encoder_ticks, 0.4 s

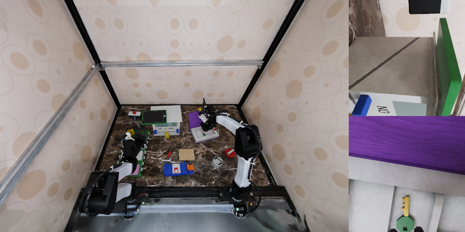R joints 16 116 89 -48 -2 -8, 425 -176 73, 25 11 -96, 41 -91 0, 16. L joints -3 70 11 50 11 -87, 342 254 160, 96 -24 -14, 13 -6 99, 46. Camera -130 60 887, 64 -1 -76, -1 -100 0
2230,3362,3059,1504,2026,1959,16,2016,2846,2176,2618,2168,1062,46

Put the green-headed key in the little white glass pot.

2230,3362,3062,1504,2026,1959,15,2031,2862,2180,2725,2191,1024,45
